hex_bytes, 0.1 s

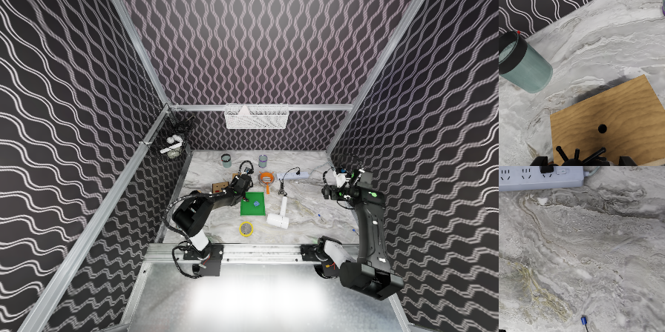R 412 659 364, 1 82 57, 100 0 -1, 93. L -67 779 525, -7 49 87, 88 44 -17, 45. Camera 887, -1 78 63, 100 1 0

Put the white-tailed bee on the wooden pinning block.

8008008008008008000008087F280C7EB7AE8D6857
